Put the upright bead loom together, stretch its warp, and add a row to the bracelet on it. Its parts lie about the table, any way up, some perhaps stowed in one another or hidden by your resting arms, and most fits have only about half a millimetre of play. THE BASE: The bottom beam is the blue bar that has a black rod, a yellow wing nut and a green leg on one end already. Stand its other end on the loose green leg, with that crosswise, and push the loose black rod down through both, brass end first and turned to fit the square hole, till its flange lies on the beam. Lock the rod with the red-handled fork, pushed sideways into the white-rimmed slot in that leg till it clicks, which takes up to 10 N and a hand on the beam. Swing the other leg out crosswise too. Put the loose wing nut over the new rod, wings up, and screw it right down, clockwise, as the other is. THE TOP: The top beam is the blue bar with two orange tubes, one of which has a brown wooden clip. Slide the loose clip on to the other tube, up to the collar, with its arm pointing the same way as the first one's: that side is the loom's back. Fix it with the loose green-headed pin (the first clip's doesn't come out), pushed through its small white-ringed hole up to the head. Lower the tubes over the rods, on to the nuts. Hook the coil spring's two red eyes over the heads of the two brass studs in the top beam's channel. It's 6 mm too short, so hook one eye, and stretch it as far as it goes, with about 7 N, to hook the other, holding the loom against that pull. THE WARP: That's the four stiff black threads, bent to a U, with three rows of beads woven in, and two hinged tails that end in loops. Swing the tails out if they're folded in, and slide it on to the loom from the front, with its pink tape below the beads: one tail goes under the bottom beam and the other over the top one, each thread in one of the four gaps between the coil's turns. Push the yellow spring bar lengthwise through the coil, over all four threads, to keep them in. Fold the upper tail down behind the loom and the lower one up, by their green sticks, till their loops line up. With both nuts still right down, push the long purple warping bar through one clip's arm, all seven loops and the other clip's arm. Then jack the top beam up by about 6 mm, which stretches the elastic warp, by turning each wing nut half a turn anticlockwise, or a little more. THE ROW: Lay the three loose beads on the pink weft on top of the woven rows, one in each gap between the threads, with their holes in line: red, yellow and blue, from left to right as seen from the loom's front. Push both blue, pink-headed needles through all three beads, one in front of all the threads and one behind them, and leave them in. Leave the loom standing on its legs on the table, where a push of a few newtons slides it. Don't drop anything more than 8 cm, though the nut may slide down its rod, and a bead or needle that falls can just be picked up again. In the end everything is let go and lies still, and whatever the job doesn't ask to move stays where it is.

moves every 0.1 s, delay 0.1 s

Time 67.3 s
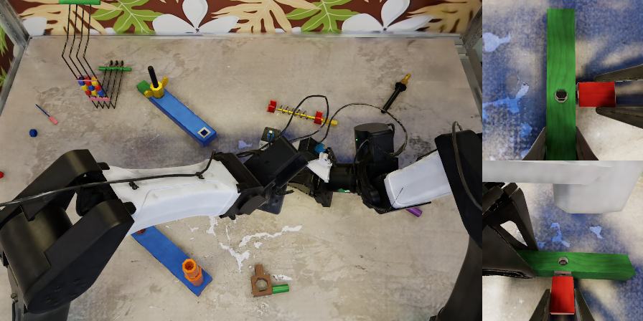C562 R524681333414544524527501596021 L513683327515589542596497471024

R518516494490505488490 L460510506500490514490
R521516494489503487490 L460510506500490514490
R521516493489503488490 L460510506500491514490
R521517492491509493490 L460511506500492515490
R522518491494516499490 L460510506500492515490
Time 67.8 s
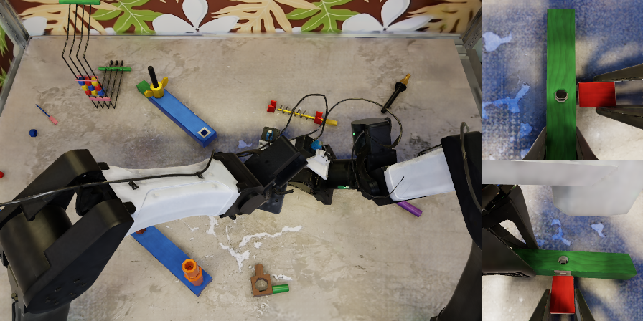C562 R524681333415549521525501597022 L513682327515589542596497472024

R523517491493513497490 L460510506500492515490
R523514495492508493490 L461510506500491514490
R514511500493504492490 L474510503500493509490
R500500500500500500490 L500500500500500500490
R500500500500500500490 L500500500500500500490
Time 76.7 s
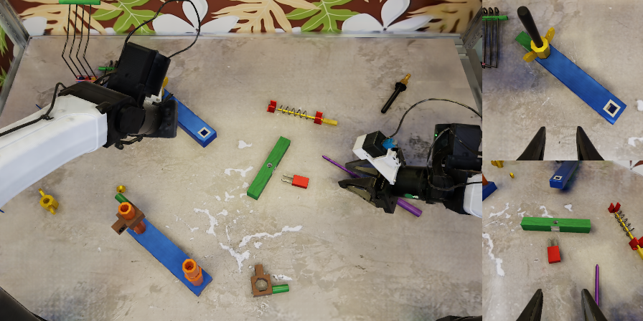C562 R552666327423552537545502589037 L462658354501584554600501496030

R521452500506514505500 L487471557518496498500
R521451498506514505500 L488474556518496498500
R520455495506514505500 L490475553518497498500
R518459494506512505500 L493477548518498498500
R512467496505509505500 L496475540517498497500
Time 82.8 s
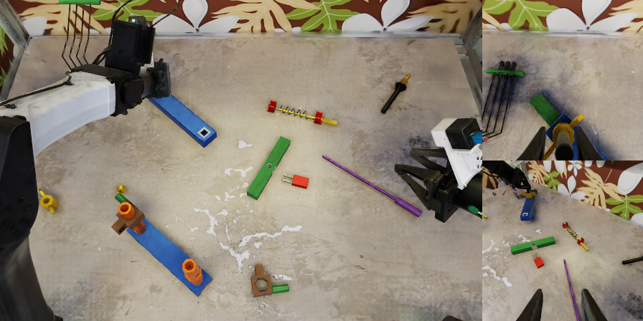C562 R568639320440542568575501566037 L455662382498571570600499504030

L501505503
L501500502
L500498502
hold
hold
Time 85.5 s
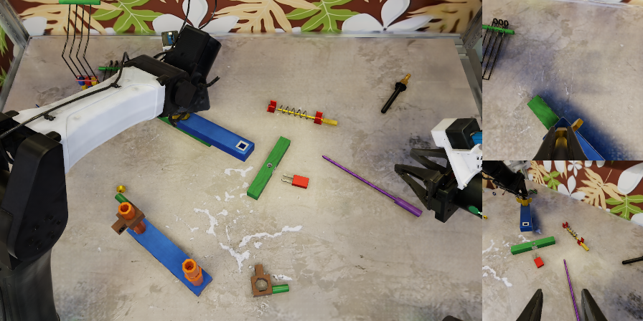C562 R568639320440542568575501566037 L472661366483580557597504523012

L517471474511482498490
L511473479512483499490
L508476483513484499490
L504477488512487499490
L502482492511489500490
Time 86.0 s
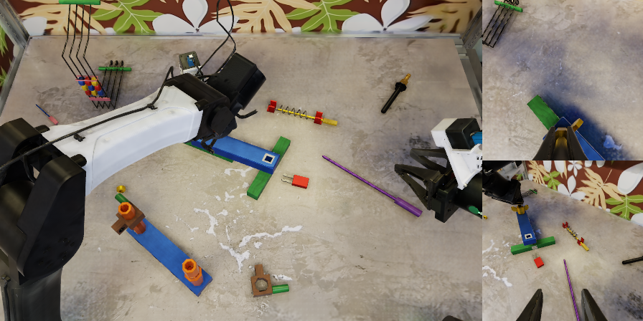C562 R568639320440542568575501566037 L481661355474578557593504537012

L498487495509491500490
L497491496508492501490
L497494496507494502490
L498497495506495502490
L498500494505495503490
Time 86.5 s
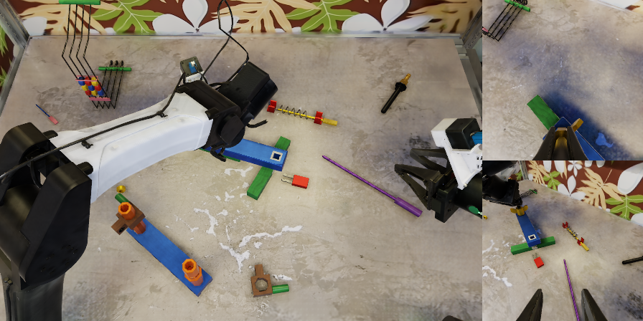C562 R568639320440542568575501566037 L483660353471575559590500544012

L498501494505496503490
L498500495505496503490
L497497497505497503490
L496494500506497502490
L496492501506497502490
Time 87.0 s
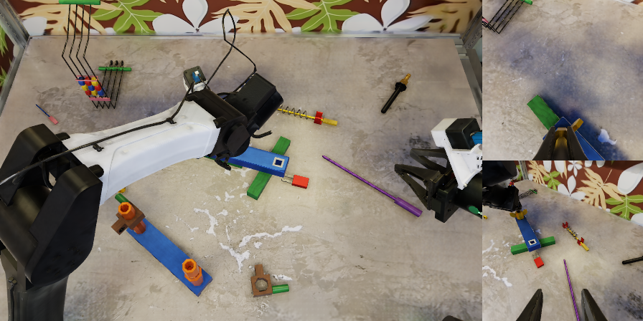C562 R568639320440542568575501566037 L484663351469575558589501545012

L496492501505497502490
L496492501505498502490
L496492500505498502490
L497492500504498502490
L498492500503499501490
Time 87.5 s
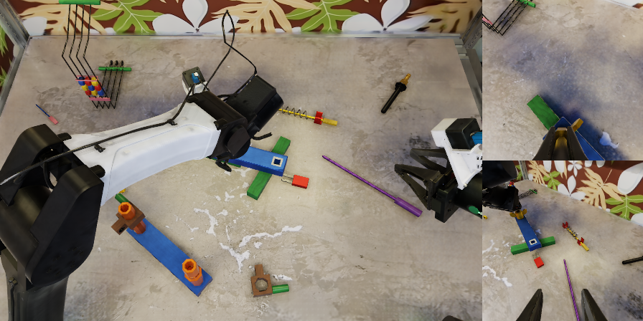C562 R568639320440542568575501566037 L483663351467573559588502547012

L500492501
L500493501
L500493501
L500494501
L501494501
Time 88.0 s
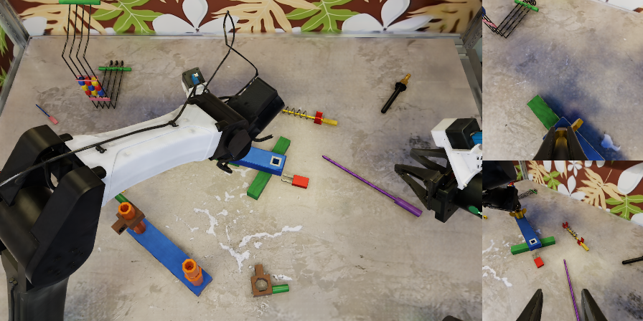C562 R568639320440542568575501566037 L483662351466572560588502548012

L501494501
L501495501
L501495501
L501495501
L501495501
L501495501
L501496501
L501498501
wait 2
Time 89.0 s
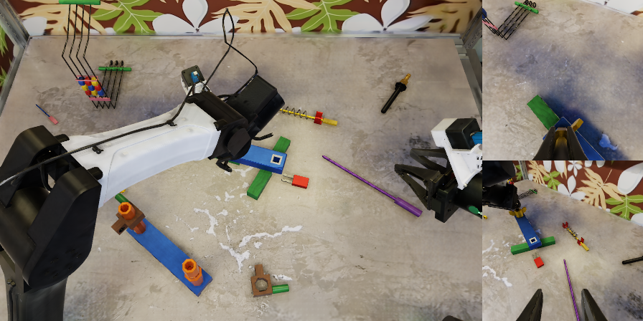C562 R568639320440542568575501566037 L483661351466572561588501548012

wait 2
L500501506500504500490
L499501511500508499490
L500501510500507499490
L500503511500508498490
L501507511499509498490
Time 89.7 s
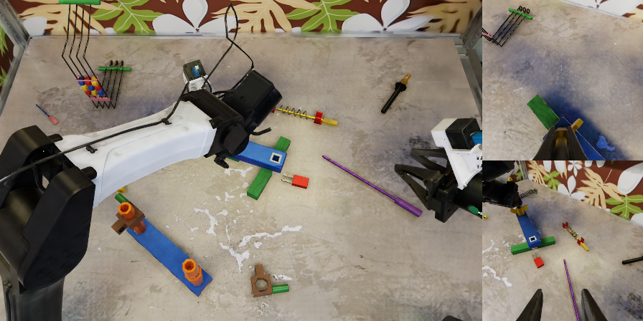C562 R568639320440542568575501566037 L483659354469571563590501543012

L502511510498510498490
L502511510498510498490
L503509510498510497490
L504507510499510497490
L505506509500509496490
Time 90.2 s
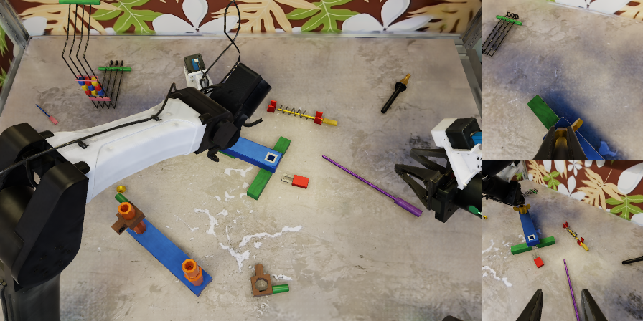C562 R568639320440542568575501566037 L482660357475572565594503534012

L505506506500507496490
L505507504500505497490
L505507502500503497490
L504507502500502497490
L503507501499502496490
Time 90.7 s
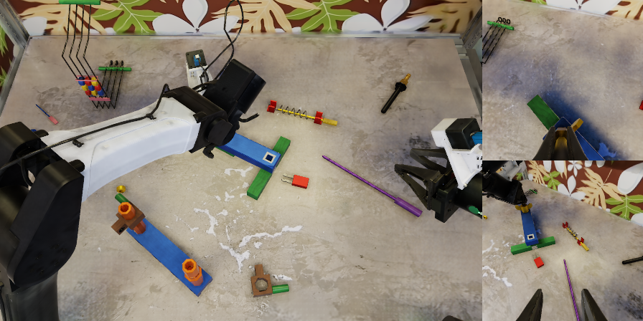C562 R568639320440542568575501566037 L483660359478571566596503529012

L503507501499501496490
L503507501499501497490
L502504501
L501503501
L500503500
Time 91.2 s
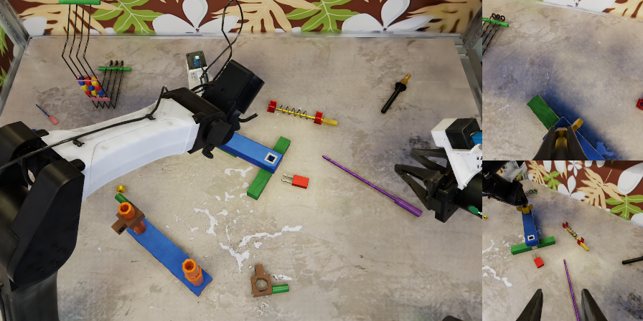C562 R568639320440542568575501566037 L484661359481572566596500527012

L499503500
L499502500
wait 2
L500503500
L500505500
L499507500
L499510500
L499509500
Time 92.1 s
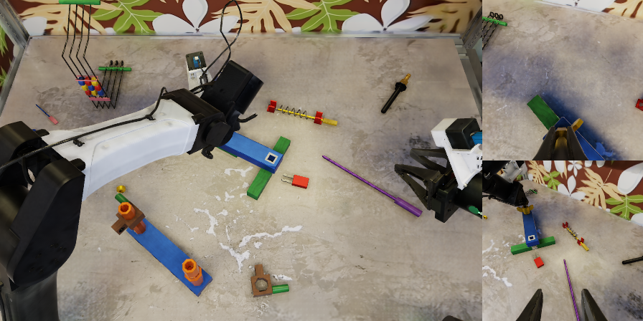C562 R568639320440542568575501566037 L484662359482572567596499527012

L500507500
L500506501
L500506501
L500506500
L500506500
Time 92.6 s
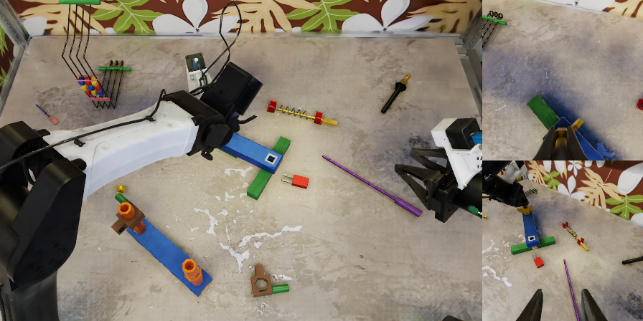C562 R568639320440542568575501566037 L484662359482572567596499527012

L500506500
L500506500
L500506500
L500506500
L499505500
L499503500
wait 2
L500501500500500500514
L500501500500500500513
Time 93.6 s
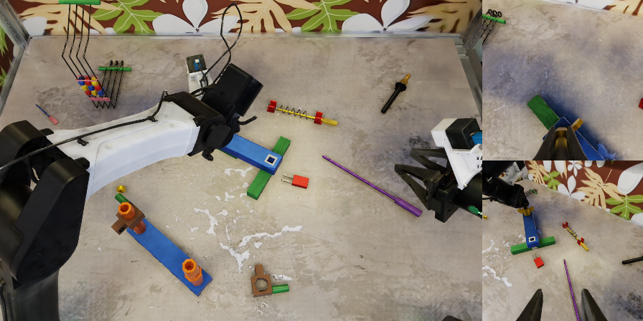C562 R568639320440542568575501566037 L484663360482572566596499527012

L499501500500500500511
L497504496
L496505495497500502500
L496505495497500502500
L496505495497500502500
L496504495497500502500
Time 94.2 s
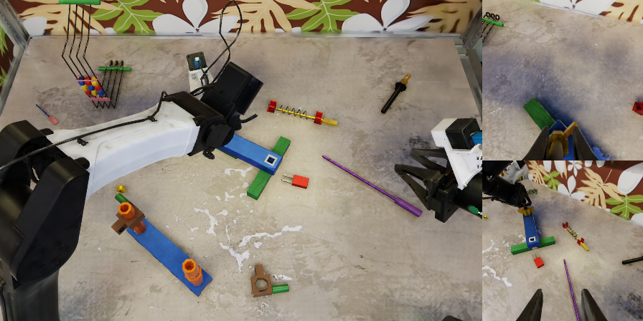C562 R568639320440542568575501566037 L485662361483571568596497527024

L497504495497500502500
L498503496
L499502498
hold
hold
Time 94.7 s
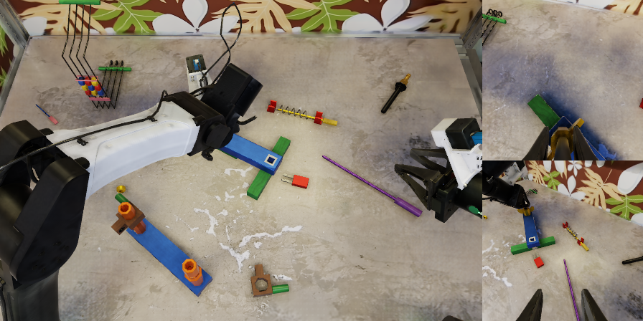C562 R568639320440542568575501566037 L483663359481573566596500528024

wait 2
R503506511498507500492 L503497498
R505512522497515501492 L504495495
R509516532496522501495 L504492493
R513514539496526500500 L504489492
R518509544498529500500 L505485491
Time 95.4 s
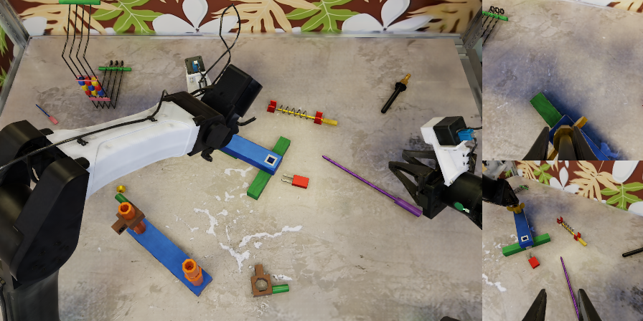C562 R567645324446546571581505558030 L483664359480574565596500529024

R520507546499531499500 L507482490
R521507545500532500500 L507477489503501499500
R522506544500532500500 L506473489503501499500
R523504545501532500500 L505472488504501499500
R522500546502532499500 L504472487503500499500
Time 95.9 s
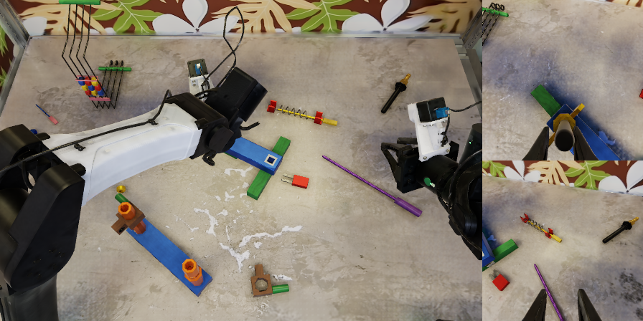C562 R571655337470555578595508530030 L484662355481575564596501528024

R522495549504532499500 L505473486503500499500
R521492550506532499500 L504474485
R522493548505532499500 L505472485503500500500
R521496546504532499500 L505469484503500500500
R520496545504531500500 L502467484
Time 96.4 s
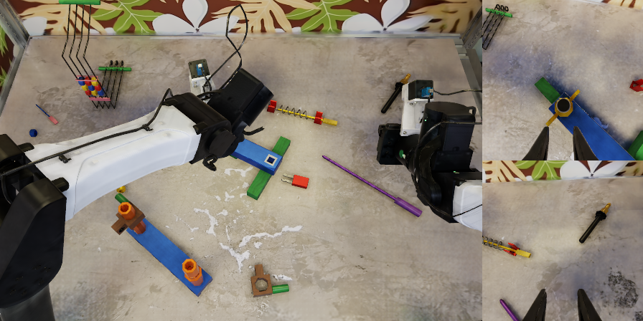C562 R575662352497561579600507498030 L486657350481575563596501527024

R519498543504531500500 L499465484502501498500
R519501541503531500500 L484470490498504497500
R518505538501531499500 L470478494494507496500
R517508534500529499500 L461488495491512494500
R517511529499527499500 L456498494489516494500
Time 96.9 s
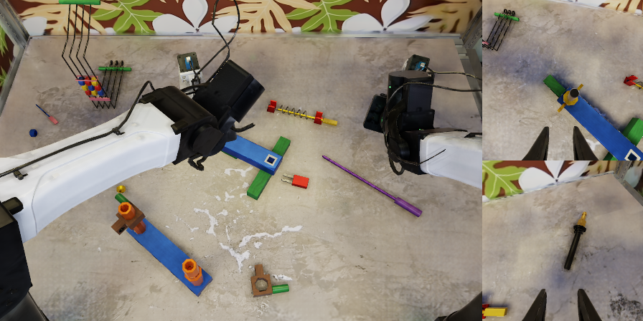C562 R579666368523562575594506467030 L481649346484577562597499525024

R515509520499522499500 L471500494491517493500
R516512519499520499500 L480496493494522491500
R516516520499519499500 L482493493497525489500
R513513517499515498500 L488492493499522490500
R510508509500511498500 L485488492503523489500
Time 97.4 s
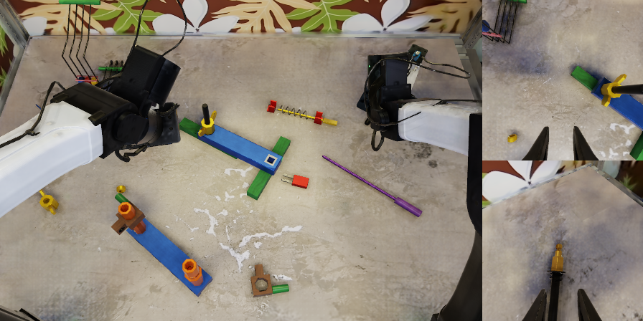C562 R583672378538565566584505446030 L462652343498586551599495512024

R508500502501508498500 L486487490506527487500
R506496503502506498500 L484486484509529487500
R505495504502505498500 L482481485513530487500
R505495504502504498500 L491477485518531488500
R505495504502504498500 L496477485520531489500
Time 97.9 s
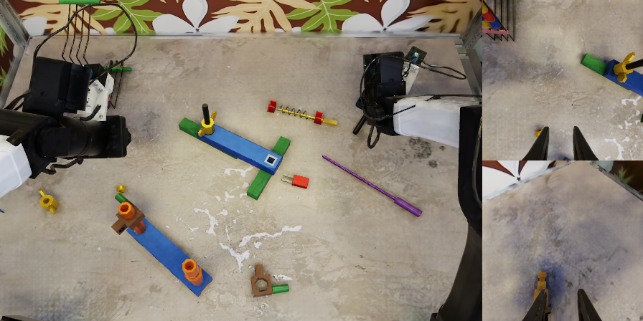C562 R584674379542566563581504442030 L448650336519584551598483492024

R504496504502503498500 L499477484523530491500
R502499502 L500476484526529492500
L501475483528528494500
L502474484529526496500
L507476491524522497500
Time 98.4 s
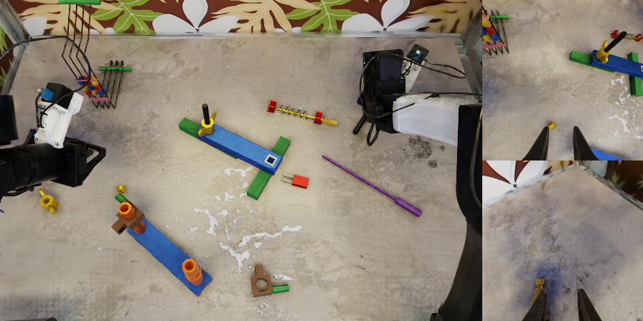C562 R586673379545564562579503439030 L440647328540570560591478465024

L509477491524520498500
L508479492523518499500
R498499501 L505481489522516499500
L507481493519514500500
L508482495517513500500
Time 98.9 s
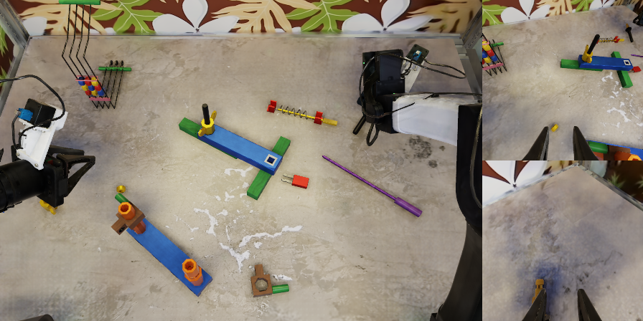C562 R586673379545564562579503439030 L438644323549557566585486449024

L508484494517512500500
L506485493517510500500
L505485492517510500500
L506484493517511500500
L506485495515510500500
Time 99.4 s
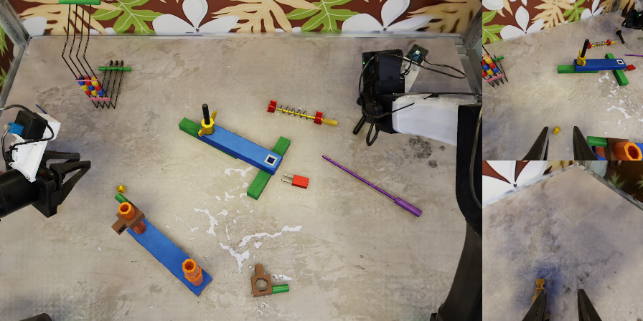C562 R586673379545564562580503439030 L438642320553549569581493442024

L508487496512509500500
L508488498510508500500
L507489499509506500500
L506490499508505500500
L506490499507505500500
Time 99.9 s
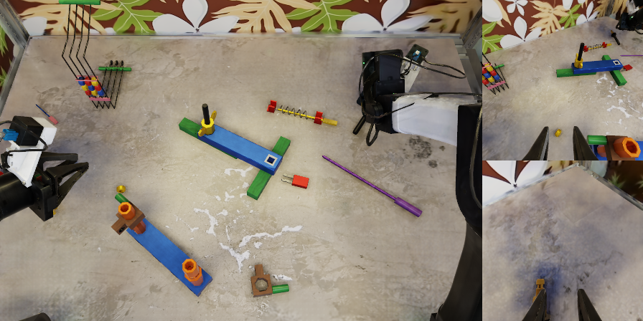C562 R586673379545564562580503439030 L438641320556546569579496439024

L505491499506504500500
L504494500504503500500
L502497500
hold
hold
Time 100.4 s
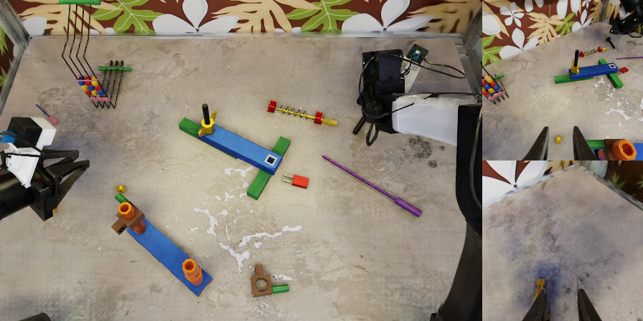C562 R586673380545564562580503439030 L439638319559541570576500435024

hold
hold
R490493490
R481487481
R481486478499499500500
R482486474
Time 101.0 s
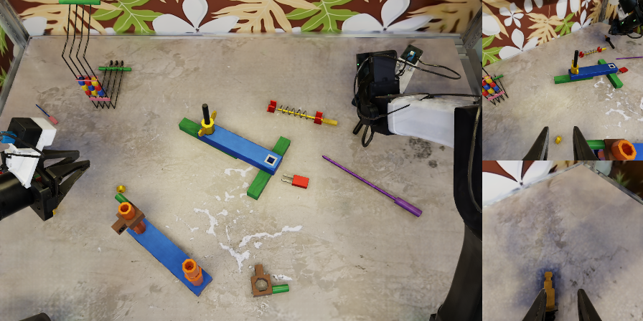C562 R581673378543564564581504442030 L439638319559541570576500435024

R488490475499502498500
R490496474498502498500
R493499477497502498500
R497501482498502498500
R500501485498503497500
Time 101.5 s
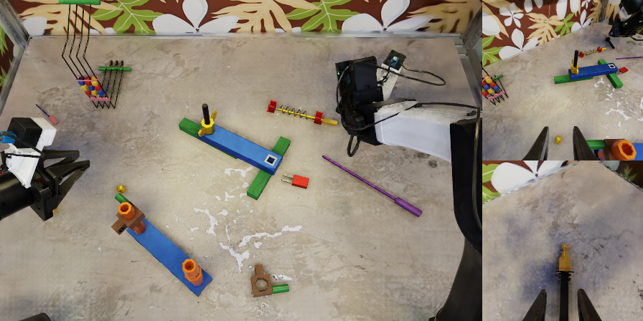C562 R572671373540565565583504444030 L439638319559541570576500435024

R501502486499503497500
R500503487499502497500
R501505487498502497500
R501505488499502498500
R501506489499502498500
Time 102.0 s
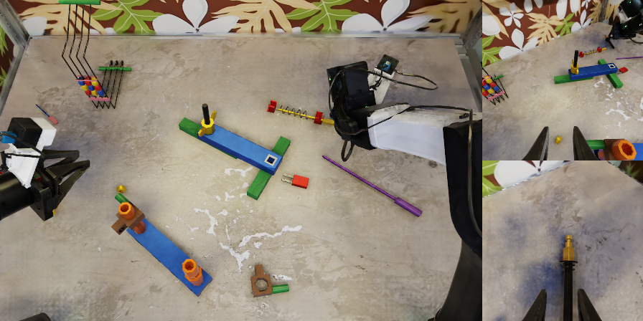C562 R569672371540565565584503445030 L439638319559541570576500435024

R502506489499502498500
R505505490499503498500
R506504491499503497500
R507504492499503497500
R507504492499503497500
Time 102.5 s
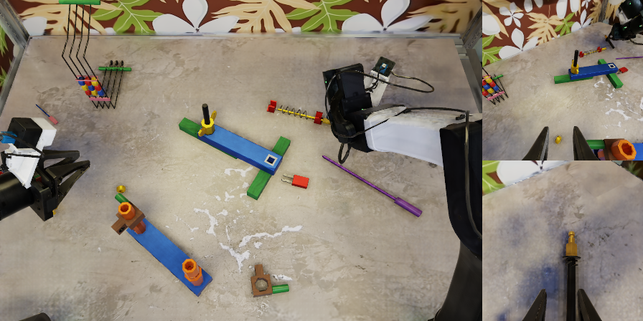C562 R568672371540565565584503445030 L439638319559541570576500435024

R507504492499503498500
R506503493499502498500
R504502495
R503499498
R501498499
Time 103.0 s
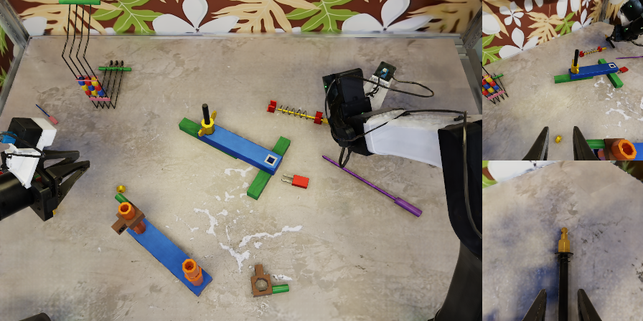C562 R569674368542565563583501444030 L439638319559541570576500436024

R500497500
R500497500
R500497501
R500497501
R500497501
R500497501
R500497501
R500498501
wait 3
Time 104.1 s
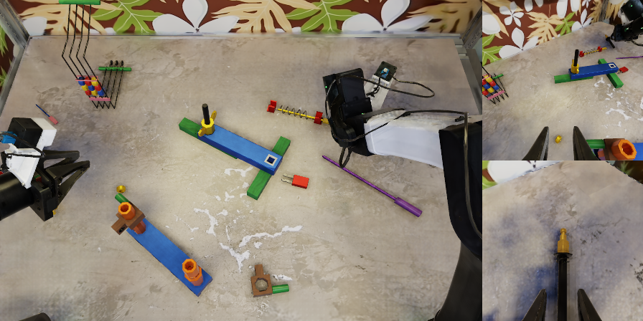C562 R570673368543564564583501444030 L439639319559541570576500436024

hold
R501502501
R503504503
R504506504500500501500
R503509504
R504512505499500502500
R503515504
R503518504
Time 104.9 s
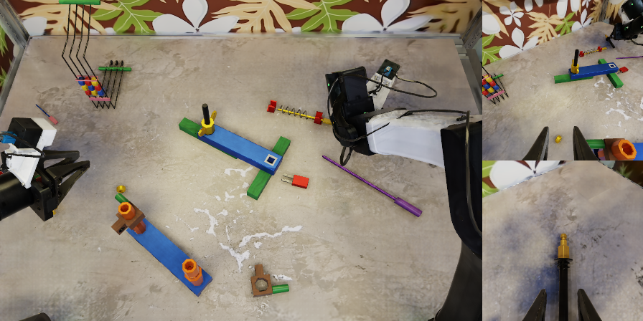C562 R571672370543563565582504443030 L439639319559541570576500436024

R502521504498498502500
R501523504497498502500
R501525504497498501500
R501526503496498501500
R501525503496498500500
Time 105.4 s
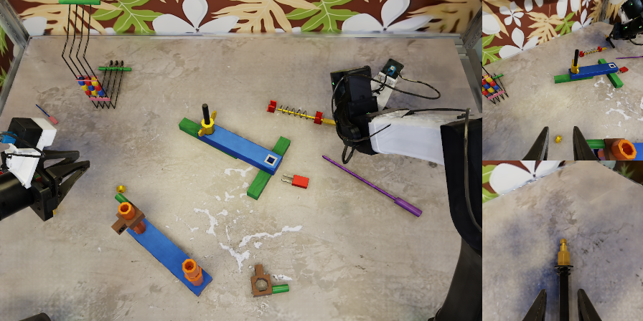C562 R572673372542562566581507442030 L439639319559541570576500436024

R501525503496498500500
R502525504496498500500
R501524504496498500500
R502523504496498500500
R501522505496497501500
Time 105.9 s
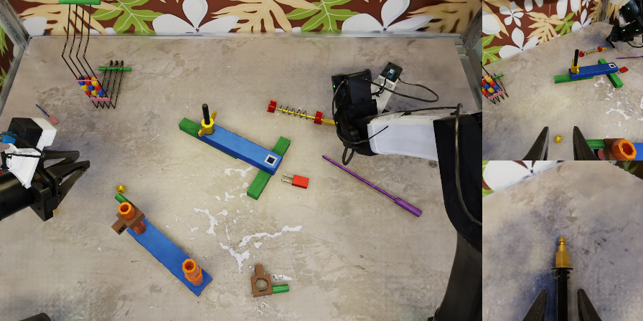C562 R573677373542562566581506442030 L439639319559541570576500436024

R501521506497497501500
R500519505497498501500
R498517504497498500500
R497516503496498500500
R497515503497498500500
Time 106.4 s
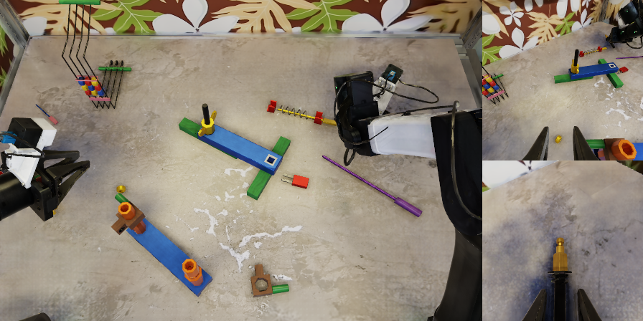C562 R574679374542563566582506442030 L439639319559542570576500436024

R498514503497498500500
R498514503497498500500
R498512502497498500500
R498506502
R499502502
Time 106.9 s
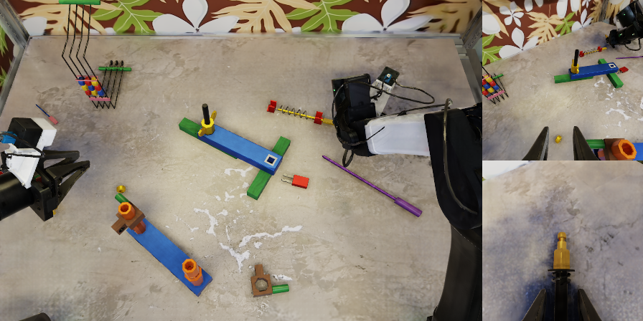C562 R573682374541564565582505443030 L439639319559542570576500436024

R500502500
R501502499
R501502499
R501502499
R501502499
R501502499
R500502499
R500502499
R500502499
R500502498
R500502498
R500502498
R500502498
R500502498
R500502498
R500502498
R500502498499500500470
R500502498499500500470
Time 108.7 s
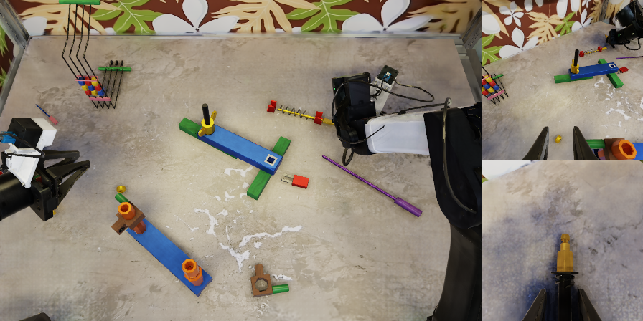C562 R573682375540564565583505444021 L439639319559542570576500436024

R500501499499500500489
R500501499499500500489
R500501499499500500489
hold
hold
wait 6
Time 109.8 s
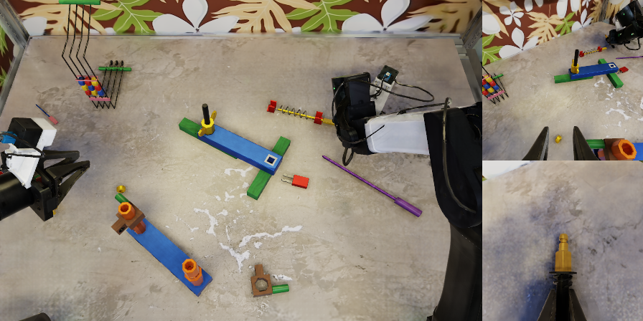C562 R573682375541564565583505444011 L439639319559542570576500436024

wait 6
R499486497499500503490
R499472494497499505490
R497461488495498510490
R496450485495498514490
R493442485497499518490
R491436485499500521490
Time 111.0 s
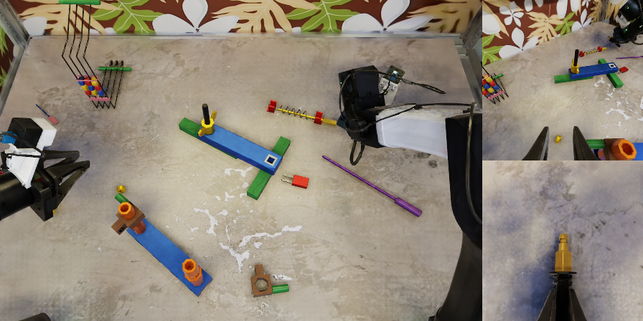C562 R573679368534576556583504445012 L439639319559542570576500436024

R489438480499501523490
R488442474497501524490
R487445468496502524490
R486445465495503524490
R485444462495503524490
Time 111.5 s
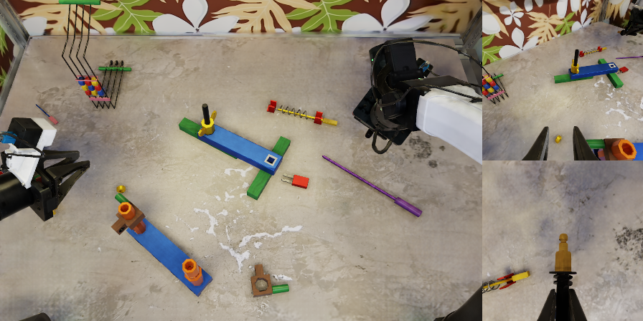C562 R570664355513589544579518441012 L439639319559542570576500436024

R485444460495504524490
R482447460495504524490
R480450461495505524490
R473458470494505524490
R468465479494505523490
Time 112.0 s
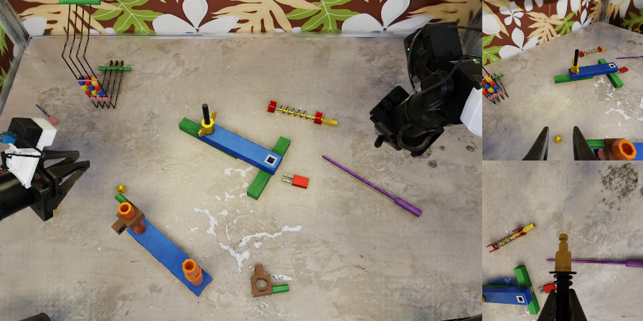C562 R565650338489595529568529432012 L439639319559542570576500436024

R462474493493506523490
R458482502493507522490
R453490510491507521490
R450495513490506521490
R450495514489507520490
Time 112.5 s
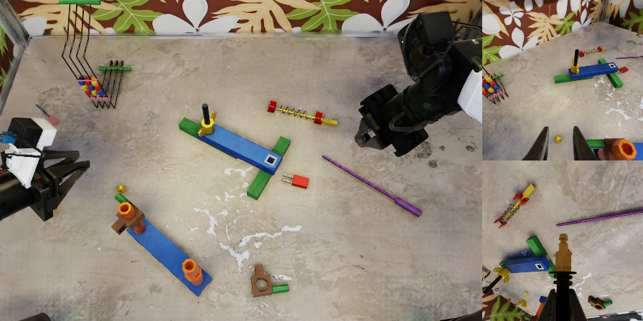C562 R552647334467594513553530421012 L439639319559542570576500436024

R450493514490507520490
R450492512489507519490
R450493510488507519490
R451493509487508518490
R454494507486508517490
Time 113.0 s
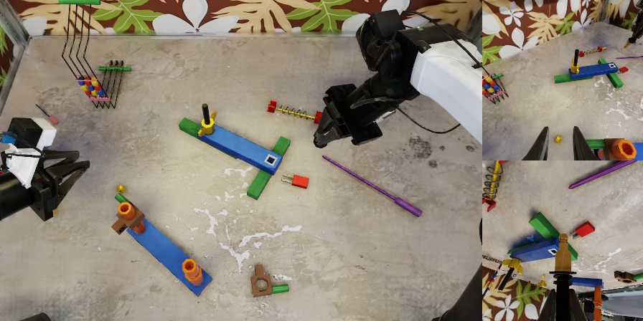C562 R536652338450586497540520410012 L439639319559542570576500436024

R465490506491505513490
R469491505492504512490
R472490504494504511490
R472492504494504510490
R477492504496502509490
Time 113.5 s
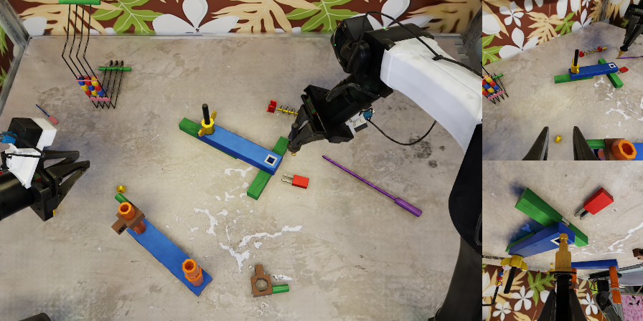C562 R525655338440578486530506405012 L439639319559542570576500436024

R480492506499501508490
R483492506500501507490
R483492506501501507490
R483493506502500507490
R483493507502500507490
